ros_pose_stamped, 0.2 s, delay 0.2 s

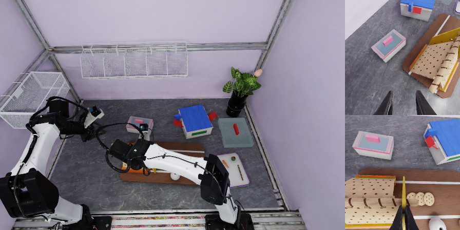R 278 37 184, 71 -12 -70, -7 -99 10, 5. L 350 254 221, 40 -62 -68, -85 -53 -2, 31. Camera -118 -63 881, 64 -1 -77, -2 -100 -1
right_pose: {position: {x: 0.2778, y: 0.0369, z: 0.1837}, orientation: {x: 0.921, y: -0.013, z: 0.384, w: 0.061}}
right_gripper: {position: 0.0049}
left_pose: {position: {x: 0.3500, y: 0.2544, z: 0.2213}, orientation: {x: 0.798, y: -0.448, z: 0.355, w: 0.189}}
left_gripper: {position: 0.0306}

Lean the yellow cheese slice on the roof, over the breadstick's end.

right_pose: {position: {x: 0.2779, y: 0.0368, z: 0.1870}, orientation: {x: 0.921, y: -0.012, z: 0.384, w: 0.061}}
right_gripper: {position: 0.0255}
left_pose: {position: {x: 0.3502, y: 0.2544, z: 0.2216}, orientation: {x: 0.798, y: -0.448, z: 0.355, w: 0.189}}
left_gripper: {position: 0.0319}
